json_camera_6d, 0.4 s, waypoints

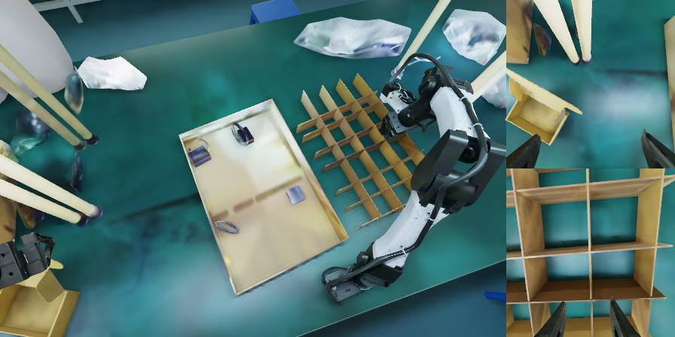R 432 -126 850, -10 19 98, 93 -34 16, 40. L -418 152 479, -16 -5 99, 94 -33 14, 92. Camera 819, 0 -42 -91
{"right": {"position": [0.432, -0.126, 0.850], "rotation": [-0.361, -0.921, 0.146, 0.927, -0.337, 0.164], "gripper": 0.040}, "left": {"position": [-0.418, 0.152, 0.479], "rotation": [-0.314, -0.944, -0.103, 0.935, -0.326, 0.138], "gripper": 0.092}}

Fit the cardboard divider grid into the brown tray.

{"right": {"position": [0.431, -0.136, 0.852], "rotation": [-0.388, -0.915, 0.114, 0.913, -0.364, 0.183], "gripper": 0.039}, "left": {"position": [-0.418, 0.152, 0.478], "rotation": [-0.314, -0.944, -0.104, 0.935, -0.326, 0.138], "gripper": 0.092}}
